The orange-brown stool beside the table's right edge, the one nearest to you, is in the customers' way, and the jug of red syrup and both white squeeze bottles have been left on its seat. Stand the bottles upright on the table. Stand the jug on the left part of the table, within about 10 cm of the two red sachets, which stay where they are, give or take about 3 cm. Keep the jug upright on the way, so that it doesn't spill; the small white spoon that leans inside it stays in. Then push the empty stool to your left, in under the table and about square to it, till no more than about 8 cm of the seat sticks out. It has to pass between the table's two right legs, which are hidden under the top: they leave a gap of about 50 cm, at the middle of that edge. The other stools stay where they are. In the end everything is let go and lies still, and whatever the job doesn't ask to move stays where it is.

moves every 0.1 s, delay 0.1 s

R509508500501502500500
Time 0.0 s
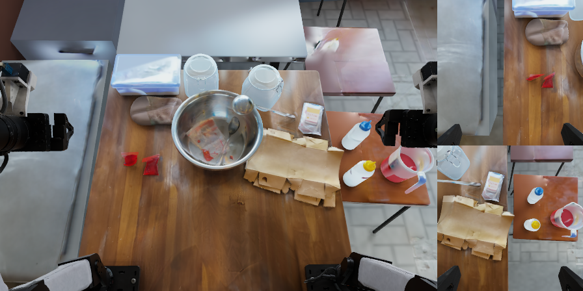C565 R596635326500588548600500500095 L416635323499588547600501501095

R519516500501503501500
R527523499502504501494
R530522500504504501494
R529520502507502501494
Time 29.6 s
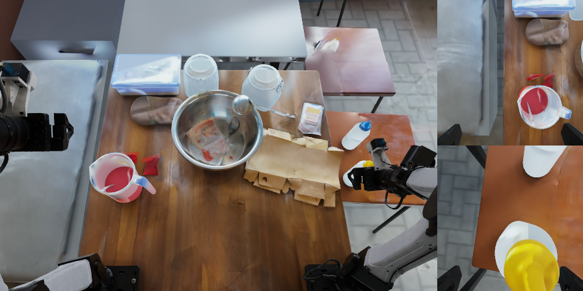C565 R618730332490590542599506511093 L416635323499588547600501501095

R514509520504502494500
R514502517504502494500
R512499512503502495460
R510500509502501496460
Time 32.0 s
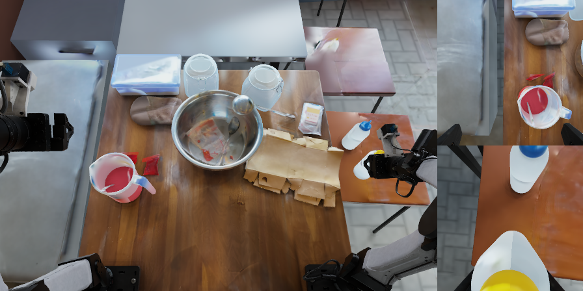C565 R622713337496590544600500509054 L416635323499588547600501501095

R499497502
R499499502
hold
hold
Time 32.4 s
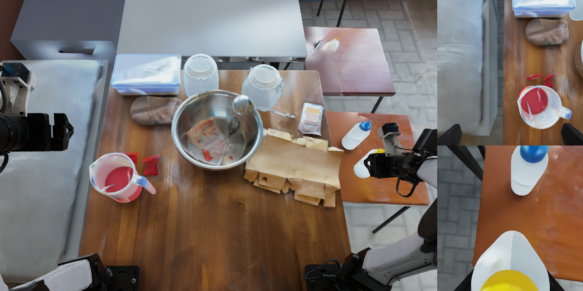C565 R621712337495589545600501509054 L416635323499588547600501501095

hold
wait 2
R497489499
R493477497500498500490
R488464495
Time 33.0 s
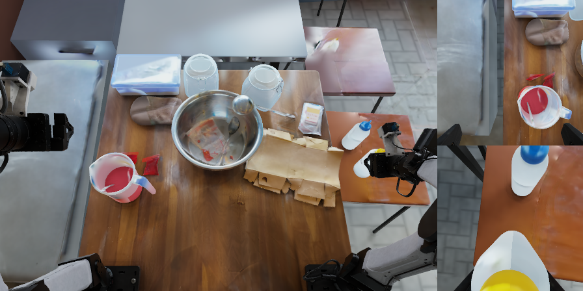C565 R621708337495589545600500510054 L416635323499588547600501501095

R485457495500496500490
R481460491499496501490
R478465487497496502490
R473470483495495502490
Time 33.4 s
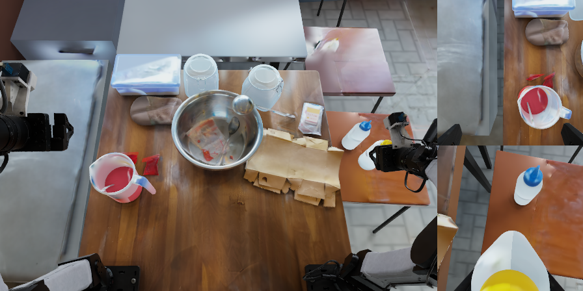C565 R617695337495587548599498513054 L416635323499588547600501501095

R470471482495495502490
R467473482496495502490
R466476480496496502490
R465481479496496501490
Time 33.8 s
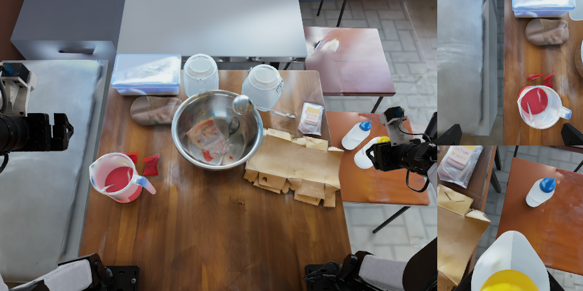C565 R607684334491587548598499521054 L416635323499588547600501501095

R464485479495497501490
R463490479495497500490
R464495478495497500490
R464500478495497500490
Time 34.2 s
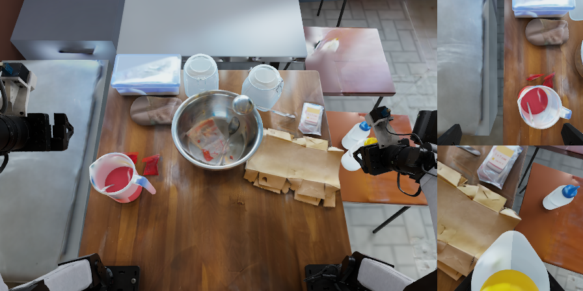C565 R594677330486587547596499529054 L416635323499588547600501501095

R465506476495497499490
R464512475494496499490
R465513475494496499490
R466512477495496498490
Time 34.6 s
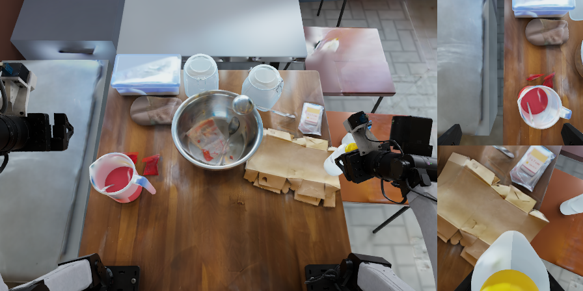C565 R580675324481587545592500538054 L416635323499588547600501501095

R467512478496496498490
R468512479496495498490
R469512480496495498490
R469511481496495497490
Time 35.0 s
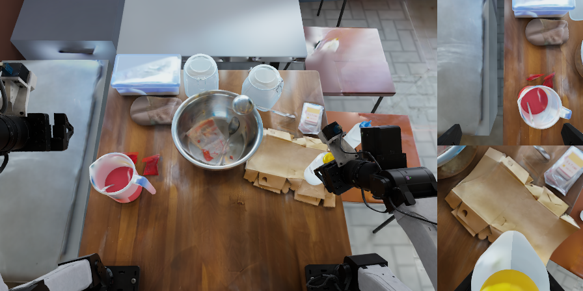C565 R566675318475587542587501549054 L416635323499588547600501501095

R468511482497495497490
R469511482497495497490
R470511483498496496490
R470510485499496496490
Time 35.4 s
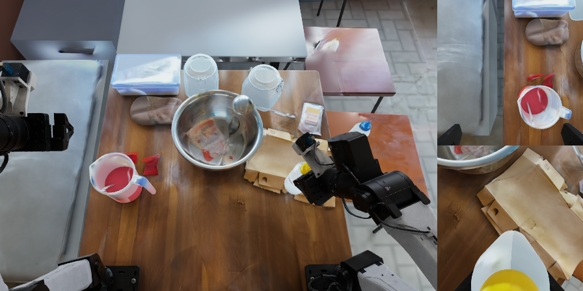C565 R552676312470588537580502561054 L416635323499588547600501501095

R469510487499496496490
R469509490500497497490
R467507492501498497490
R465505494502498498490
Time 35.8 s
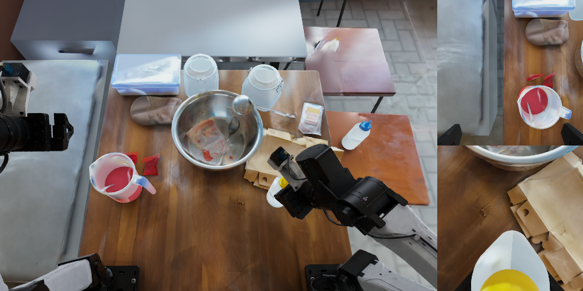C565 R540678304468590530572502570054 L416635323499588547600501501095

R463504495503498499490
R467510496504499500490
R473515497504500500490
R482516501504501500490
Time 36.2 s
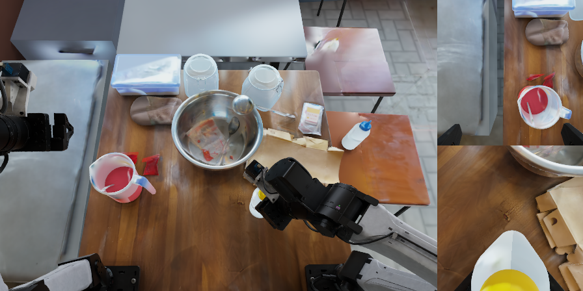C565 R528680299465590527566503575054 L416635323499588547600501501095

R492522502503502499490
R498525503503502498490
R500525502503502498490
R500522503503502498490
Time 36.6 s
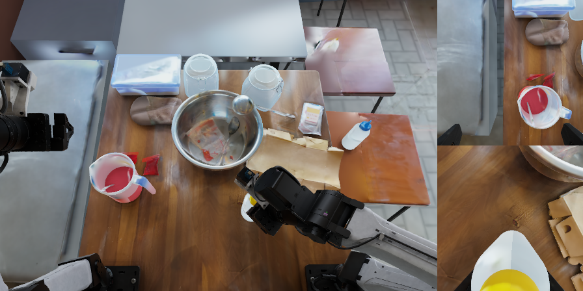C565 R526685297464590527565503576054 L416635323499588547600501501095

R500519504503502498490
R500517505503502498490
R501517505503502498490
R502518504503502498490
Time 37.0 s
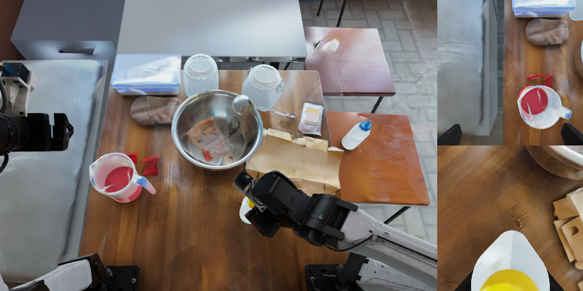C565 R525688297464589527564503577054 L416635323499588547600501501095

R503518504503502498490
R503516504502502498490
R502512505502502498490
R502510505502502497490
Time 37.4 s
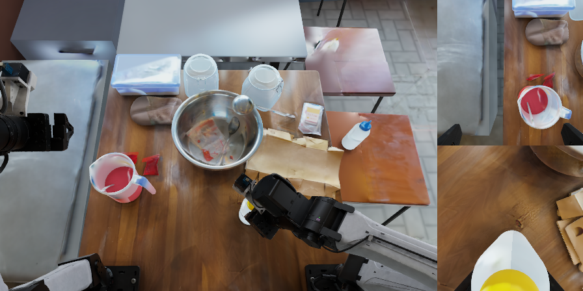C565 R525690297463589527564503577054 L416635323499588547600501501095

R503510504502502497490
R504509504502502497490
R504508504502502497490
R504508503502502497490
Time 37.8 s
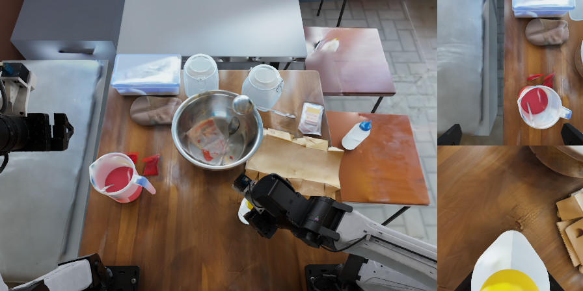C565 R525691297464589528564502577054 L416635323499588547600501501095

R503506502502502498490
R503504502
R503504501
R504504501
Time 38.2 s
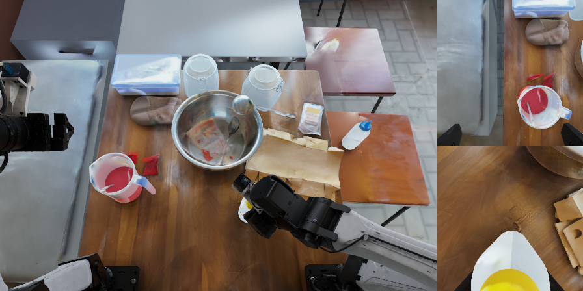C565 R525691298464588530565501576054 L416635323499588547600501501095

R504504500
R504504500
R504504500499500498522
R504504500499500498522
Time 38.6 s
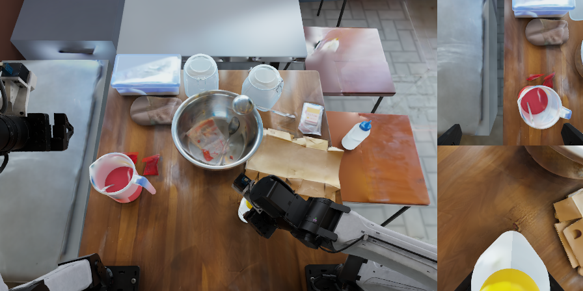C565 R524691298464588530565501576055 L416635323499588547600501501095

R504504499499500498520
hold
R500497499
R500497500
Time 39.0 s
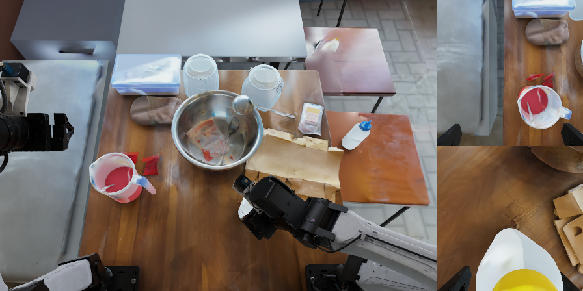C565 R525693298466589530566499575075 L416635323499588547600501501095

R503486496500499501505
R506474493500499501505
R508460490500499501508
R508451491501500502506
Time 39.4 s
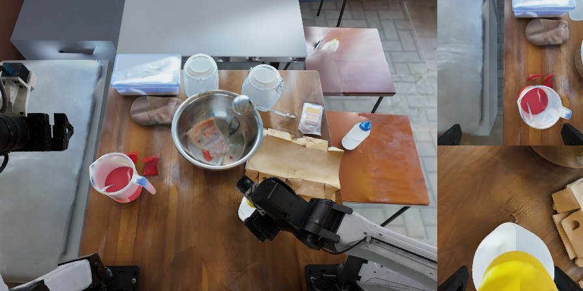C565 R528689296467590530566499575081 L416635323499588547600501501095

R511451489500500501509
R516456487499500499506
R525464492498504498507
R531470499498507498505
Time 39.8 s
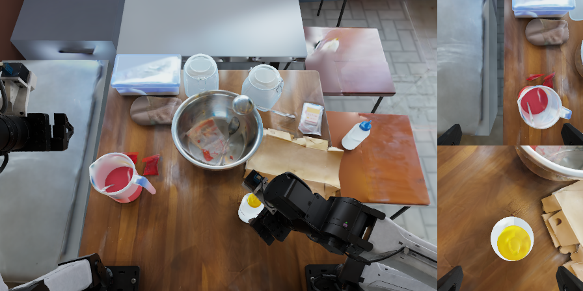C565 R531673294465588531566500575093 L416635323499588547600501501095

R537485509498511498500
R539496517498513499500
R537504520499513499500
R534509520499512500500
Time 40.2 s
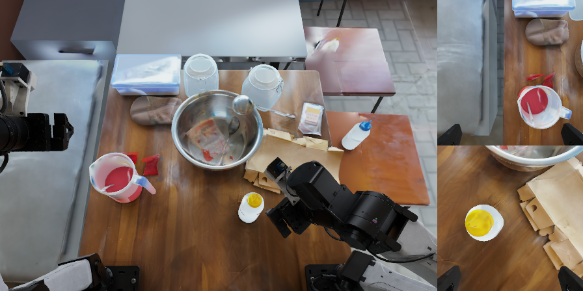C565 R543670300472589537577499563094 L416635323499588547600501501095

R532512520499511500500
R531511522499511501500
R528509524501510502500
R526508526502509503500
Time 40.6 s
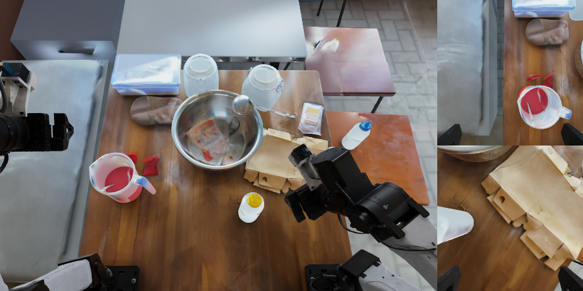C565 R556675307481590539587498548094 L416635323499588547600501501095

R525509526502509503500
R525510528502509503500
R526510528502508502500
R526510529502508502500
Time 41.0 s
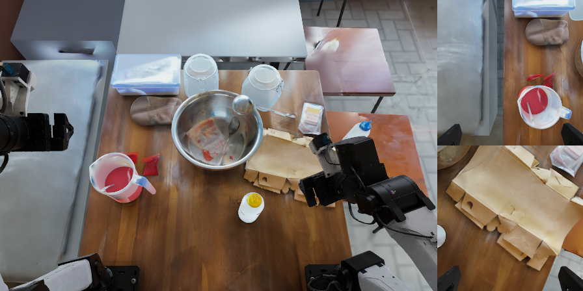C565 R569679315487590541594498533094 L416635323499588547600501501095

R526509530502508502500
R526509530503508503500
R527509530503507503500
R528509531504507502500
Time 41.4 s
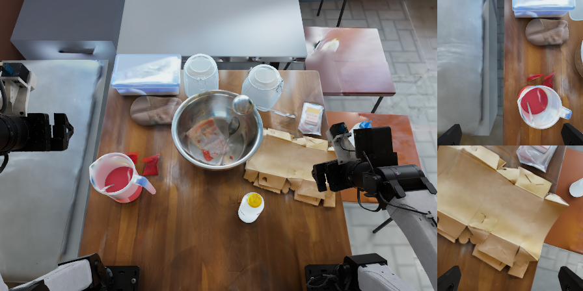C565 R578683322492591541598499521094 L416635323499588547600501501095

R528509532504506502500
R528508533504506502500
R529506534505506502500
R529503536506506502500
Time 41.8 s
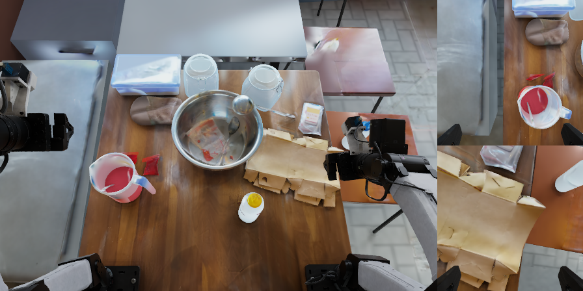C565 R589690328496592539599499511094 L416635323499588547600501501095

R530500539507506501500
R531499540508507501500
R532500539507507501500
R533502538507507501500
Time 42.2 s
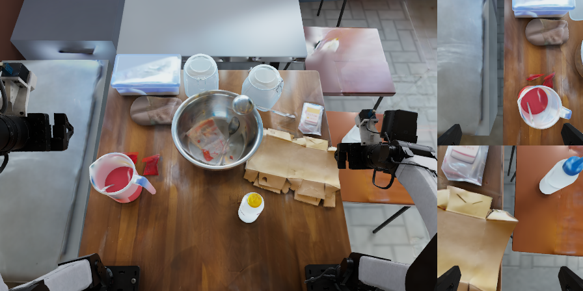C565 R599694337500592540600499501094 L416635323499588547600501501095

R534502538506506501500
R534503537506506500500
R534503537506506500500
R534504536506506500500
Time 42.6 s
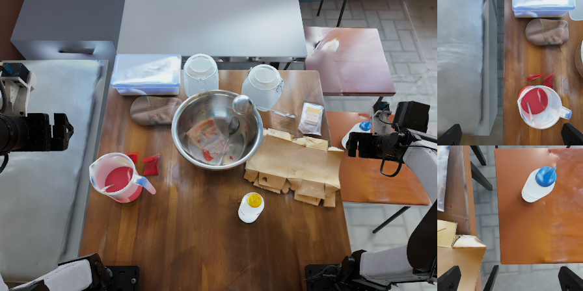C565 R610698345504591541600499491094 L416635323499588547600501501095

R524500527505504500500
R522502526505503500500
R518503524505502500500
R520505525504503500500
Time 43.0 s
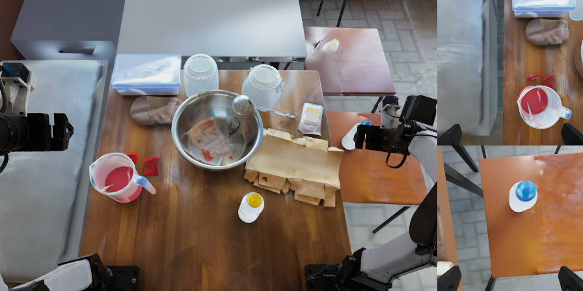C565 R617700351507591542599499487094 L416635323499588547600501501095

R515503520504502501500
R511503518504501501500
R508503517504500500500
R507505517504500501500
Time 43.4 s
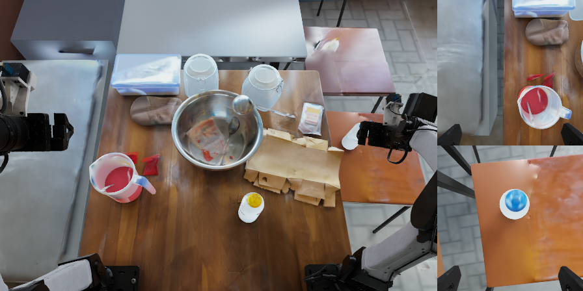C565 R621703354507591542599499485094 L416635323499588547600501501095

R506505516504500501500
R506504515504500501500
R506502516504500500500
R506502516504500500500
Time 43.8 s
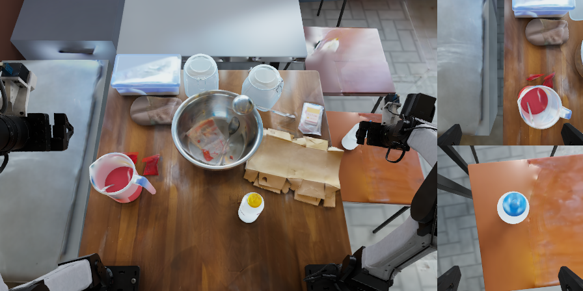C565 R622707356507591542599499485094 L416635323499588547600501501095

R506502515504501501500
R505500513504501501500
R504498511503500501500
R504496511503500501500
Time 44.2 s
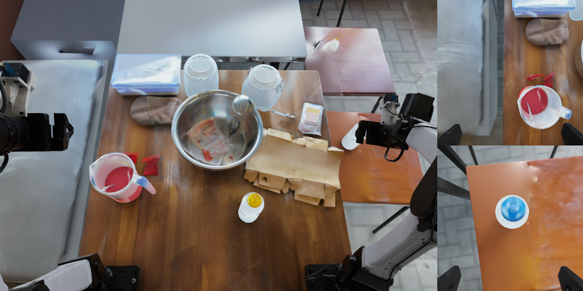C565 R622708357508591542599499485094 L416635323499588547600501501095

R504496510503500501500
R503498508503500501500
R502499507
R502499506
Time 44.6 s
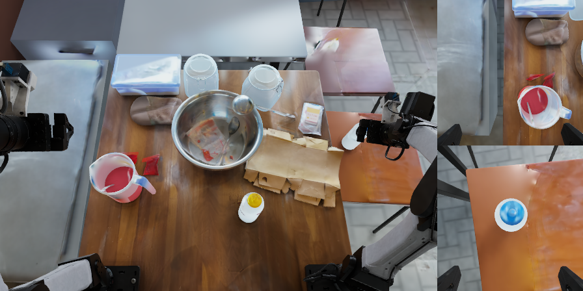C565 R623708358508590543599499484094 L416635323499588547600501501095

R501498506
R500498504
R500499502
hold
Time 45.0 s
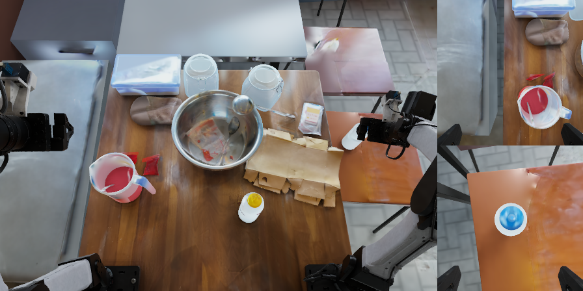C565 R623707359507589545599500485094 L416635323499588547600501501095

hold
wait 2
R501510505
R503521510
R504531515
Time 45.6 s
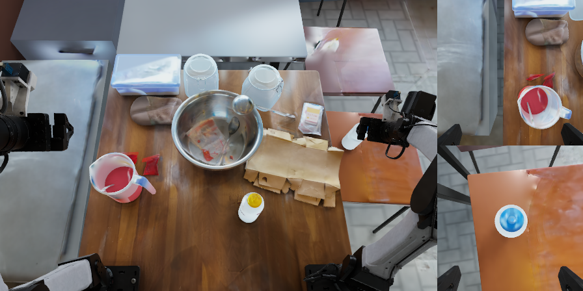C565 R623709361507589544599500485094 L416635323499588547600501501095

R504534518
R504532521
R504529525503500498500
R504527525503500498500
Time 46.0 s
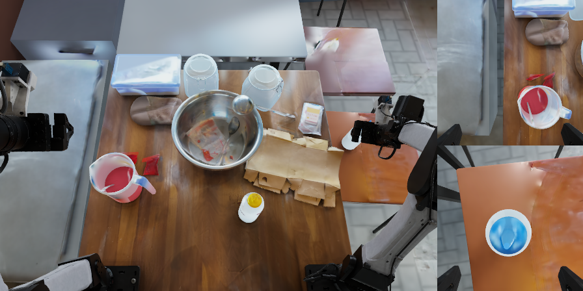C565 R625722365506590542599501484094 L416635323499588547600501501095

R504527523502501498500
R502523520
R500519517
R499510511
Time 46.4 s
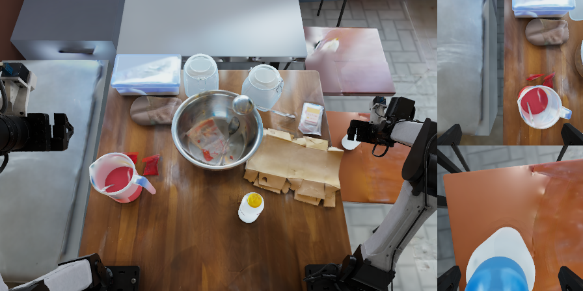C565 R627732370506590543599501484094 L416635323499588547600501501095

R499504507
R499500504501500498460
R499499503501500498460
R498500502500500498460
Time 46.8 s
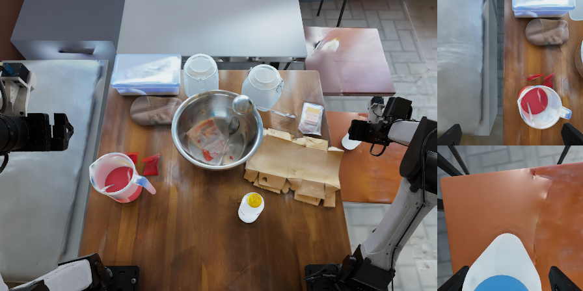C565 R627732372506589545599501484055 L416635323499588547600501501095

R498500501499500499460
R498501500499500499460
R499501500499500499460
R500501499499500500460
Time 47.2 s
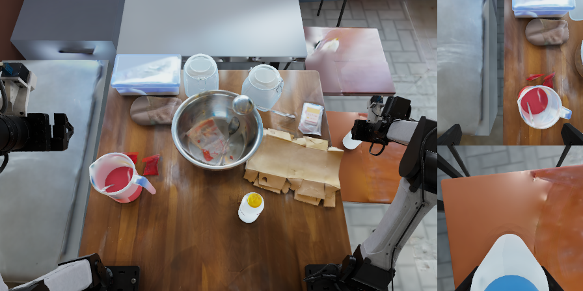C565 R627732372507589545599500484053 L416635323499588547600501501095

R500489499
R500476499
R500463499
R500450500
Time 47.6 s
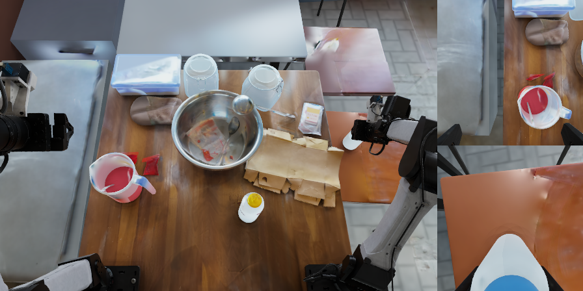C565 R626731371506591541599501484053 L416635323499588547600501501095

R501438503
R502434505504500499490
R501450502503500499490
R500469498
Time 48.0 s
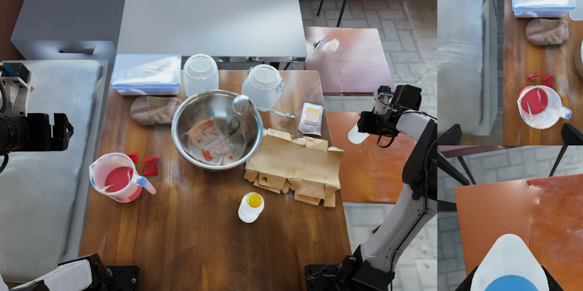C565 R627716373508589545599500484053 L416635323499588547600501501095

R498485495
R498490496
R500488498
R500487499
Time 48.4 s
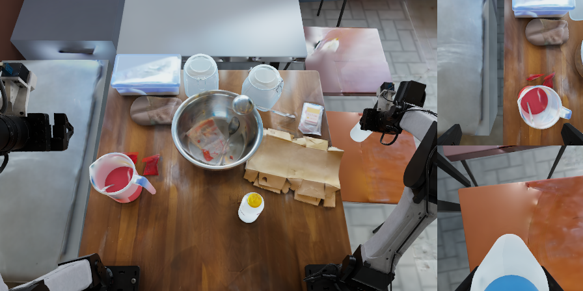C565 R626716372507590543599500484053 L416635323499588547600501501095

R500487500
R501488501
R501491502
R500497500
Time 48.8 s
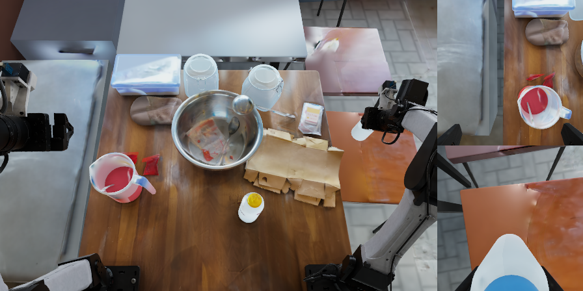C565 R627712372508589544599500484053 L416635323499588547600501501095

hold
R500503499
R500502499
R500502499
R500502499
R500502499
R500502499
R499502500
R499502500
R499502500
R500502499
R500502499
R499502500
R499502500
hold
R496492495
R491481490500499500490
R486469485500498500490
R483458484
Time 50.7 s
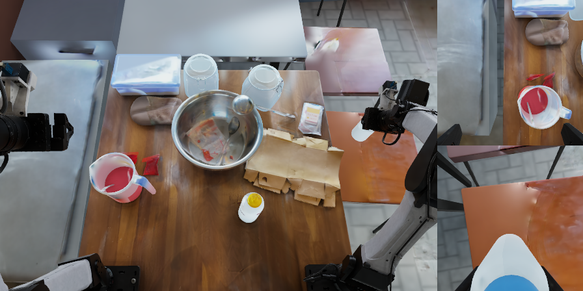C565 R625710369507590543599500484053 L416635323499588547600501501095

R481454485501497499490
R479458482500497500490
R478466477498497501490
R477471473497497501490
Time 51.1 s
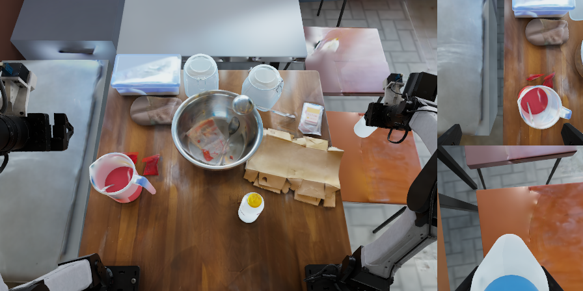C565 R620695366507588547599499487053 L416635323499588547600501501095

R475474471497497501490
R473474471498497501490
R472476470498498501490
R472478469498498500490
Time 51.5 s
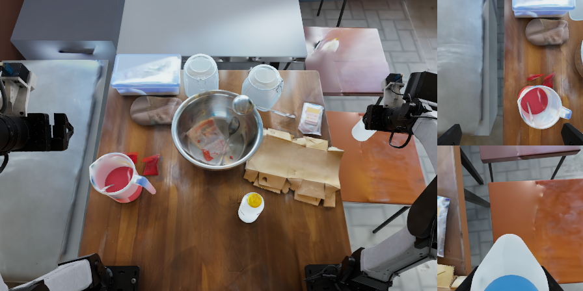C565 R612686358505589546600500491053 L416635323499588547600501501095

R472481468498498500490
R472485466
R472488465498499500490
R473491465498498500490
